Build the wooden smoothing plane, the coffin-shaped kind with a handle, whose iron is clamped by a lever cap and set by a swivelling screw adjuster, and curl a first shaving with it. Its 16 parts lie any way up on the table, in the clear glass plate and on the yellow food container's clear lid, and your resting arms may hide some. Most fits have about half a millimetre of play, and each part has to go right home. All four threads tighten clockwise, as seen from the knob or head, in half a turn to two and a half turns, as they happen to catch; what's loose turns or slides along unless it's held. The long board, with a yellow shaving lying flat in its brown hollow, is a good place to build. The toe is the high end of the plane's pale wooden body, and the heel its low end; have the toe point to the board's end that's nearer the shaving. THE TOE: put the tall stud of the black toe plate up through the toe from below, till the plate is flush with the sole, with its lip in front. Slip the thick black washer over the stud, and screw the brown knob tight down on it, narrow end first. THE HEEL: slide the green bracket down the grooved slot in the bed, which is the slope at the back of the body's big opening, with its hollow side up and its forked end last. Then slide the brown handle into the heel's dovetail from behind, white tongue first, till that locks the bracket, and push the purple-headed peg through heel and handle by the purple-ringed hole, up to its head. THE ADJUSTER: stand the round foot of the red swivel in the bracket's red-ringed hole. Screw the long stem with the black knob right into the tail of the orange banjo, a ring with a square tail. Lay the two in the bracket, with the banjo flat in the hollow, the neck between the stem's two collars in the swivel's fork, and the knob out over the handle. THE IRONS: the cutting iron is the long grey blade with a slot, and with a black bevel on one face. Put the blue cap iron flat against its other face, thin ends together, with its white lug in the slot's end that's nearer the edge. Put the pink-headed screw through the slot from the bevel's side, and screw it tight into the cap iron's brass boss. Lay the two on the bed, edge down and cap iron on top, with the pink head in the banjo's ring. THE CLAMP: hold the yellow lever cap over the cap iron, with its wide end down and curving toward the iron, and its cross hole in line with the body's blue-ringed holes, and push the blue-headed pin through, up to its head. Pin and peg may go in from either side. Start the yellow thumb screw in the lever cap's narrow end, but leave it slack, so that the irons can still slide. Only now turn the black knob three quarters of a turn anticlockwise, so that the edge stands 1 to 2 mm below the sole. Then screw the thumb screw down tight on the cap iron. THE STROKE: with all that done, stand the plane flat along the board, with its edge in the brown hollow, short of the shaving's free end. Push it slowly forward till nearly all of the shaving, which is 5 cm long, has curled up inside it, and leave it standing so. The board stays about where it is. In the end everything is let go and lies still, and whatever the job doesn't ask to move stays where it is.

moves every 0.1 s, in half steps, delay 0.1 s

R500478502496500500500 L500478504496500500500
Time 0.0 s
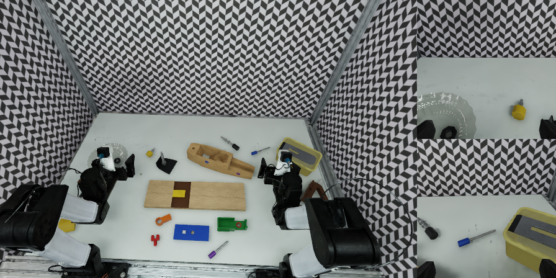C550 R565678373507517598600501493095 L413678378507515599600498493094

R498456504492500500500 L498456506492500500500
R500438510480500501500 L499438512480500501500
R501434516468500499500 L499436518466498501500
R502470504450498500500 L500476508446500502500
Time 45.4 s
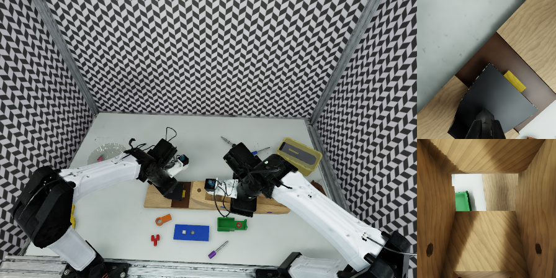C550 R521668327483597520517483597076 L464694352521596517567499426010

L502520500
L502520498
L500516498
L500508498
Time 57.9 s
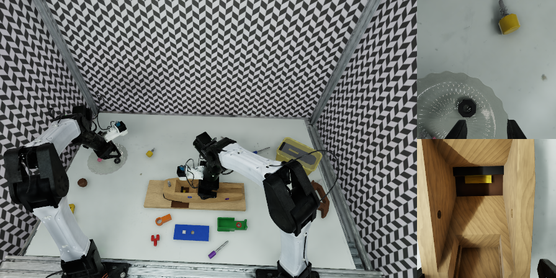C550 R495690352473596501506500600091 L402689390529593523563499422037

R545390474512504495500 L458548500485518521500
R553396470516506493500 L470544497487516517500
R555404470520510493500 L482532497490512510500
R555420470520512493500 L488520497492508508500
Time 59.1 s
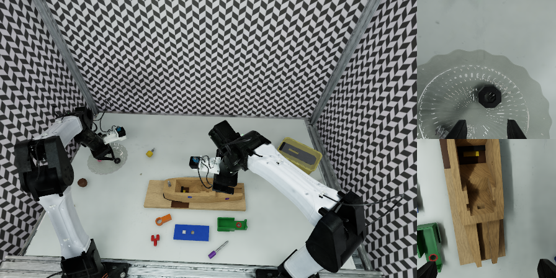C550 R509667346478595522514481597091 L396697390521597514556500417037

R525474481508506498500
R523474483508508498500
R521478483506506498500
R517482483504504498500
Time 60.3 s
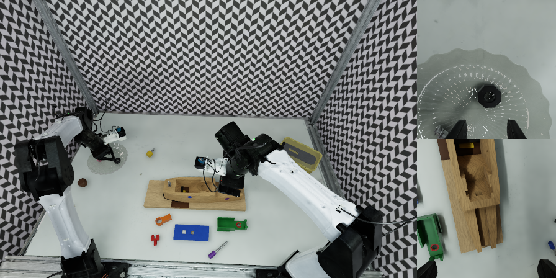C550 R513662343480594527518476596091 L396697390521597514556500417037

hold
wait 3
L504496498500498500500
L510494496500494498500
L510494496500492498500
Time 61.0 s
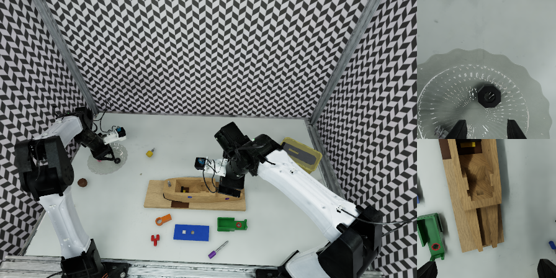C550 R513662343480594527517477596091 L396697390521597514557500418037

L510494496
L510494494
L508494494
L508494494
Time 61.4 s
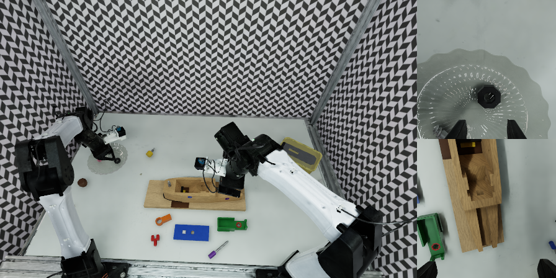C550 R513662343480594527517477596091 L396697390521597514559499419037

L508494494
L508494494
L506492496
L502490500
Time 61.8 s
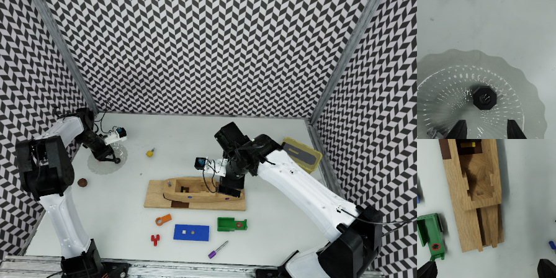C550 R513662343480594527517477596091 L397698389521597513559498419037

L500490502
L500494504
hold
hold
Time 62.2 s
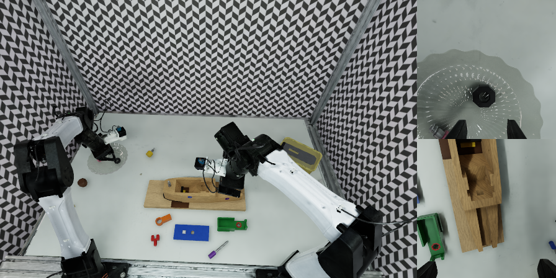C550 R513662343480594527517477596091 L397696389521597514559499419037

hold
L502518506
L504530508
L504532508
L504536508
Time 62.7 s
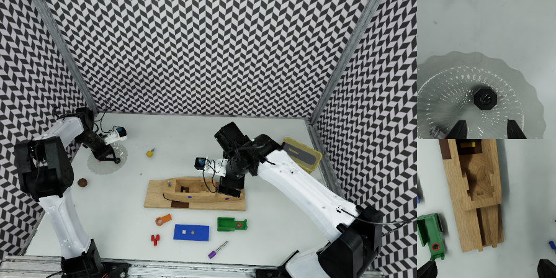C550 R513662343480594527517477596091 L397697390520597515559500419037

L504540506
L504538502
L504540502
L504542504
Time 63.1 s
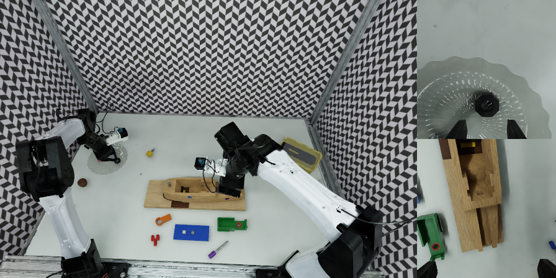C550 R513662343480594527517477596091 L398699391520596517559502419037

L504544502
L506548500494500498500
L506548500
L504546500
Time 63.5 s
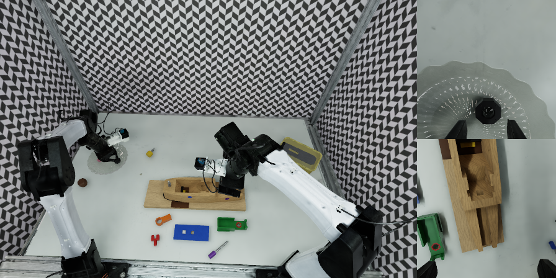C550 R513662343480594527517477596091 L398701391520596518559502419037

L502540500
L502534498494500500500
L502532498494500500500
L502530496494500498500
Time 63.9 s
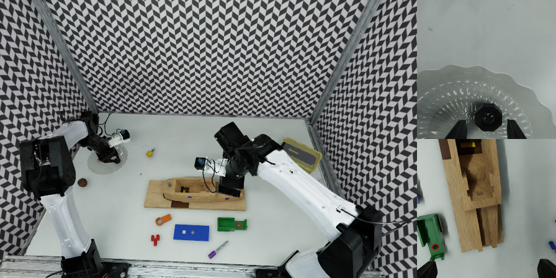C550 R513662343480594527517476596091 L399703392520596518559503419037

L500526496494500500500
L500518496
L498506498
hold
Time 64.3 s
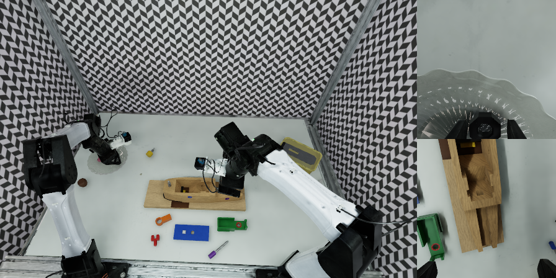C550 R513662343480594527517476596091 L399706391521597515559500419037

hold
L498498500500500500462
L498498500500500500462
L498498500500500500475
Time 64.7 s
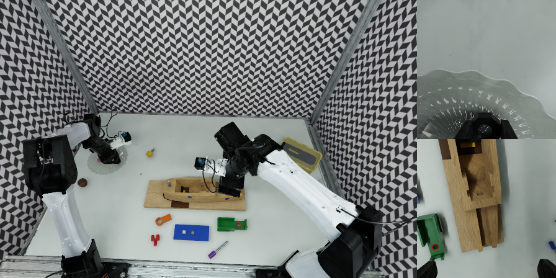C550 R513662343480594527517476596091 L399706391521597515559500419026

L498498500500500500475
L498500500500500500475
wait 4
R520504501500508500500 L500490500
R540506500498516500500 L500480500
R568510493494526498500 L500456498
R586502490496532500500 L500432500
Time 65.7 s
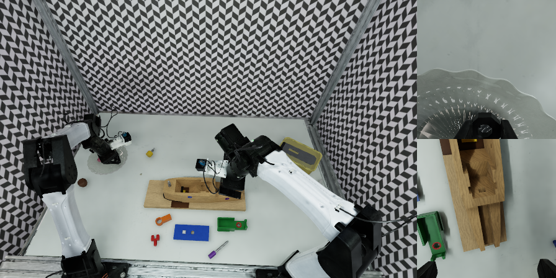C550 R516666343482595525521479595091 L399706391521597514559499419026

R577496485498530500500 L498426504
R573498477496528500500 L522420499504506502490
R571504473494530500500 L548416492504512500490
R575508473492530498500 L564414489504516500490
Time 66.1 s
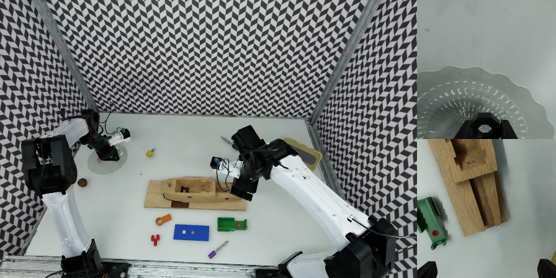C550 R528666341486596526535480592091 L400700391521597513558498418026

R563506473492526498500 L577416487506518500490
R549502474494522500500 L581422480506518500490
R541502476496518500500 L581430476506518500490
R529500479496514500500 L581436470504518500490
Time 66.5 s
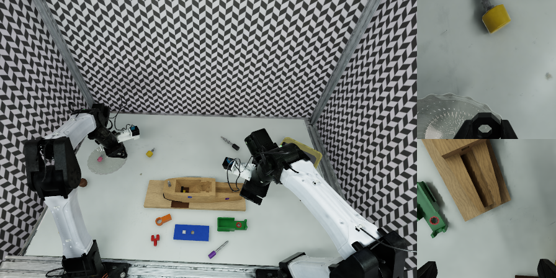C550 R536668339489596525545483588091 L414692389523597511548499412026

R519496485498510500500 L581442464504518500490
R512494489498506500500 L578446461502518500490
R512494489 L578450455502518500490
R512494489 L576454451502518498490
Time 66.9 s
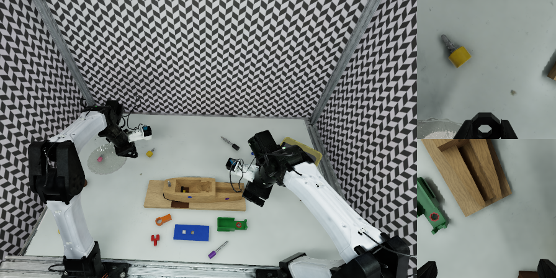C550 R537669338490596524546483587091 L427686384524597509537499407026

R510494490 L574456447500518498490
R508494492 L572456443502518498490
R506496494 L569458441502520498490
R504498498 L569460437502520498490
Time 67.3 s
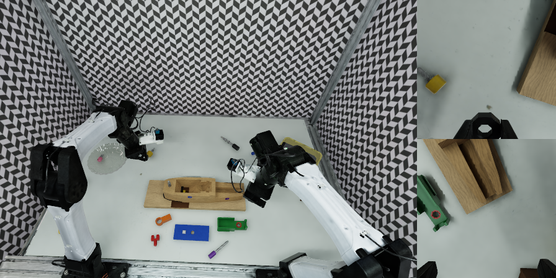C550 R538668337490597524548483586091 L440682377525597505526499403026

L567460435502520498490
L565464433502520498490
L563466429502520498490
L555470432502518498490
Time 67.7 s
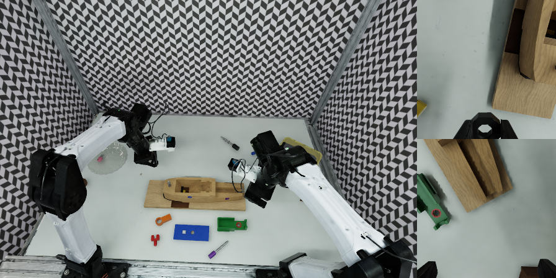C550 R538668337490597524548484586091 L451679367526597502513499401026

L547472436502516498490
L528476455502510498490
L522480461502508498490
L518482463502508498490
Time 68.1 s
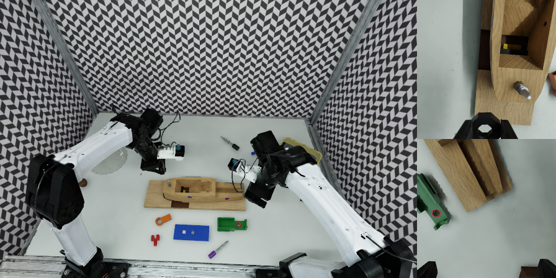C550 R538668337490597524548484586091 L458678360526597500504499400026

L517484467502506498490
L517482469502506498490
L515484473504506498490
L513486473504506498490
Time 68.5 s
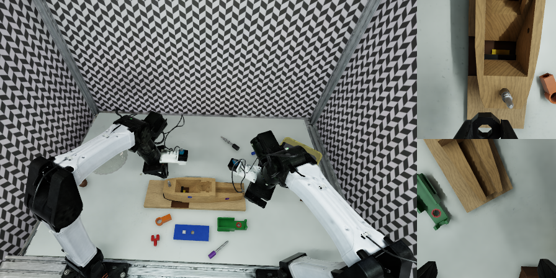C550 R538668337490597524548484586091 L461678356526597498500498400026

L513486473504504498490
L509484482504504498490
L507486486506502496490
L507490488506502496490
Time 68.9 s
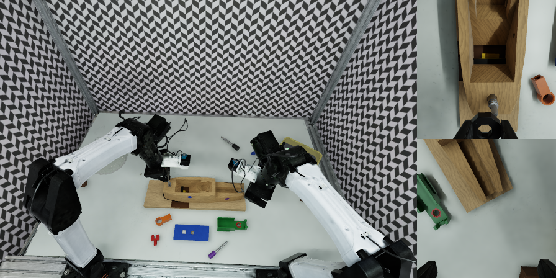C550 R538668337490597524548484586091 L462678353525597496497497400026

L507492488506502496490
L510488492506502496490
L508484496506500496490
L504484496506500496490
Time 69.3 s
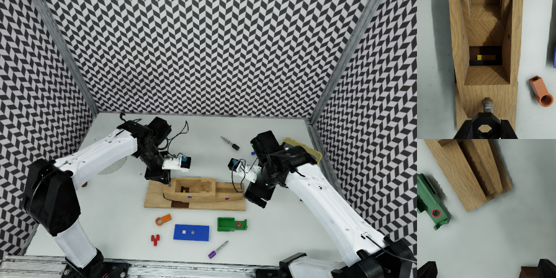C550 R538668337490597524548484586091 L463679351525597496496497400026

L504484498506500496490
L504484498506500496490
L504484498506500496490
L504486498506500496490
L502490498
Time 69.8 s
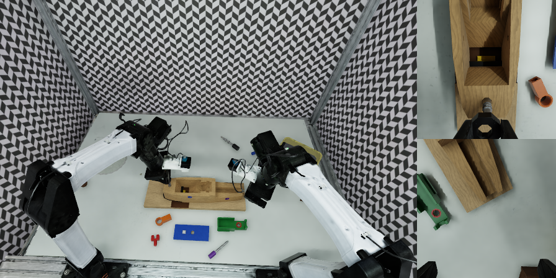C550 R538668337490597524548484586091 L463678351526596498496499400026

hold
hold
hold
hold
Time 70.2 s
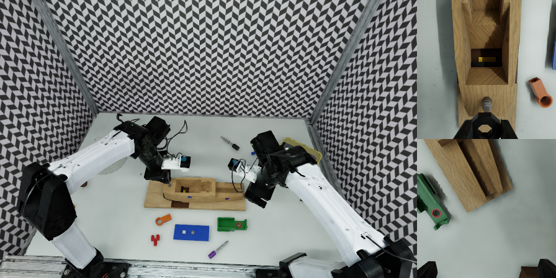C550 R538668337490597524548484586091 L463677351527596499496500400026

L504502498498500502490
L506502496
L506502498
hold
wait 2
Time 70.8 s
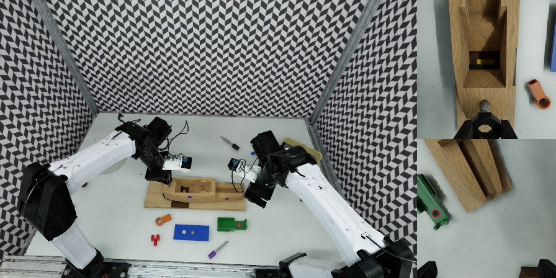C550 R538668337490597524548484586091 L464677350527596498496499400026

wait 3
L498506504
L498508504
L498510504
L498512504
L498514504
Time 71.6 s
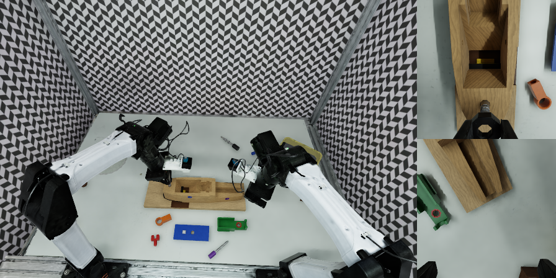C550 R538668337490597524548484586091 L464678351526597498496499400026

L498518502
L498522502
L498524500
L498524500
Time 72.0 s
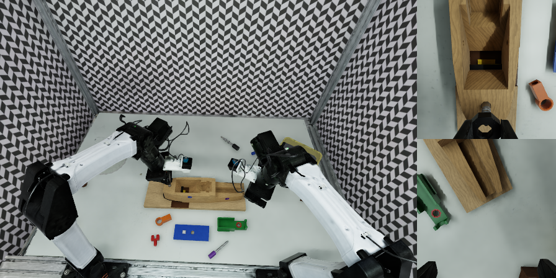C550 R538668337490597524548484586091 L464679351526596498496499400026

L498524500
L498522500
L498518500
L496514500
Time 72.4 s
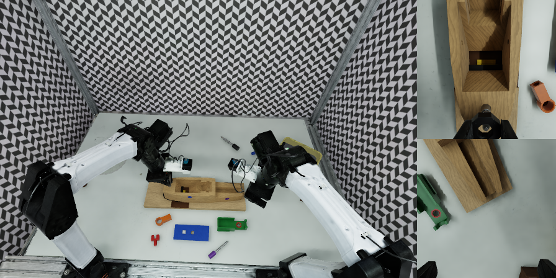C550 R538668337490597524548484586091 L464680351526596498496500400026

L496514500
L496514500
L496512500
L498506500
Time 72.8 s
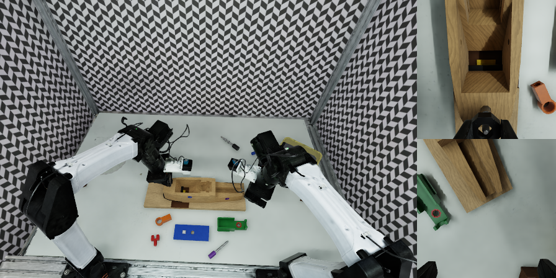C550 R538668337490597524548484586091 L464682351526597498496499400026

hold
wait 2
L500504500
L500508500500500502490
L500512500
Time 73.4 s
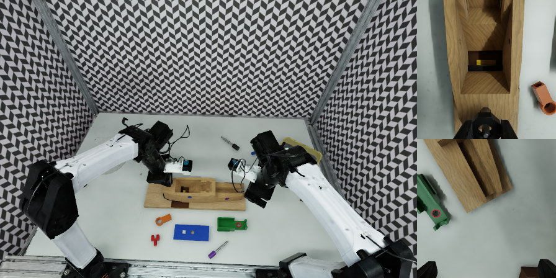C550 R538668337490597524548484586091 L464682351526597498496499400026

L500514500
L500514500
L500514500
L500510502
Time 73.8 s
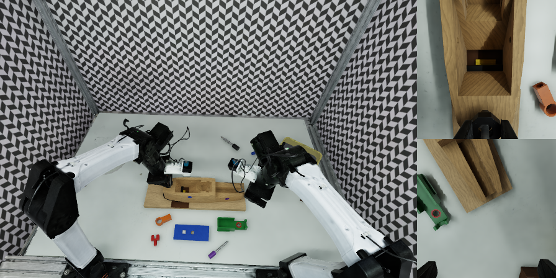C550 R538668337490597524548484586091 L464684351526597498496499400026

L500504502
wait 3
L500506502
L500512500
L500516500
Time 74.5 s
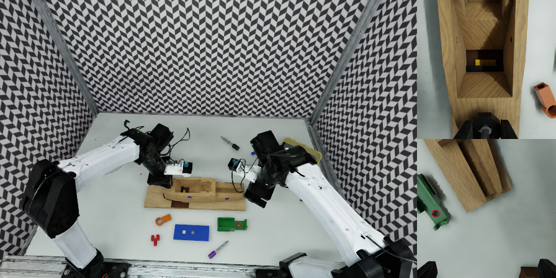C550 R538668337490597524548484586091 L464686351526597498496499400026

L500518502
L500512502
L500506502
hold
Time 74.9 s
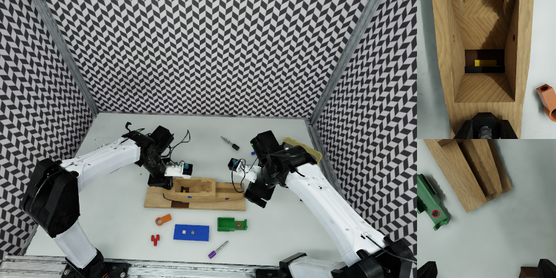C550 R538668337490597524548484586091 L464688351525597498496499400026

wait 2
L500500500500500500518
L500500500500500500518
L496492502500500500516
L492482500
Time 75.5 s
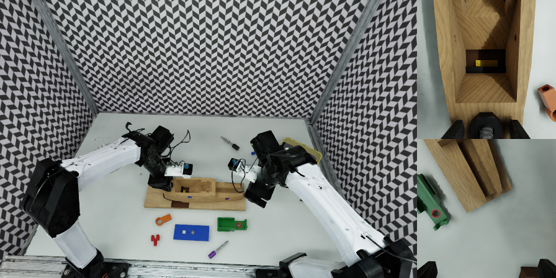C550 R538668337490597524548484586091 L464688351525597498496499400043

L482458503498496500512
L472432507498494500512
L451434526498484502507
L433448535498474504500
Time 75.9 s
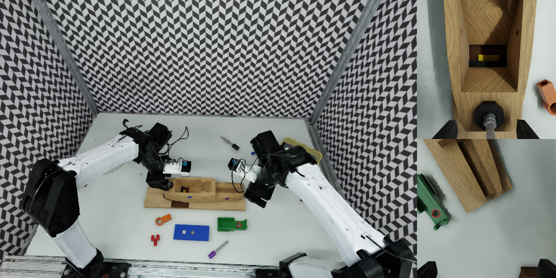C550 R538668337490597524548484586091 L461683354525597499500499400054

L427470529496472506500
L423482527494470508500
L425484529496468506500
L431486531496468506500
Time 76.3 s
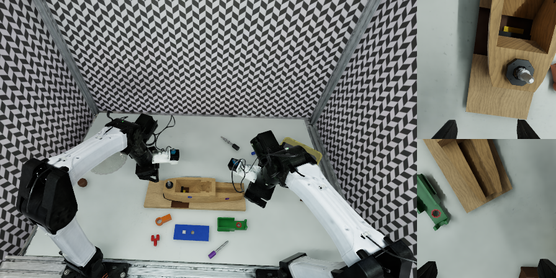C550 R538668337490597524548484586091 L449681360521598502516498401055

L427490529496466506500
L425494529496464506500
L429496525496466506500
L425496523496466506500
